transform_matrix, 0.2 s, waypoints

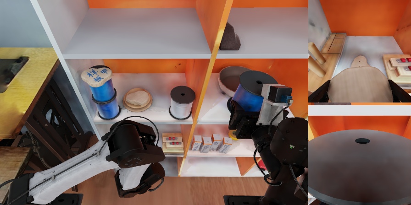R 217 -253 496, 99 0 -13, 0 -100 -1, 75. L 262 55 124, 93 3 -37, 3 -100 -1, 87. Camera -93 -10 862, 65 2 -76, 1 -100 -1
right matrix: 0.135 0.002 0.991 0.217 -0.009 -1.000 0.003 -0.253 0.991 -0.009 -0.135 0.496; gripper: 0.075
left matrix: 0.368 0.033 0.929 0.262 0.001 -0.999 0.035 0.055 0.930 -0.012 -0.368 0.124; gripper: 0.087

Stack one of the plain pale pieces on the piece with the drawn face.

right matrix: 0.135 0.001 0.991 0.217 -0.008 -1.000 0.002 -0.253 0.991 -0.008 -0.135 0.496; gripper: 0.034
left matrix: 0.361 0.010 0.932 0.282 0.004 -1.000 0.009 0.051 0.932 0.001 -0.361 0.100; gripper: 0.046
